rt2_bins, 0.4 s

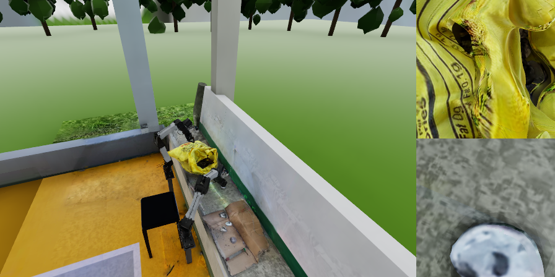R 440 15 25, 34 20 -92, 41 -91 -5, 84. L 280 398 325, 49 -1 -87, -3 -100 -1, 95. Camera -127 -1185 1433, 28 78 -56, 94 -34 0

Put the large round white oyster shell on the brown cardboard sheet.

0 135 133 108 128 129 130 27 128 128 128 128 128 128 0
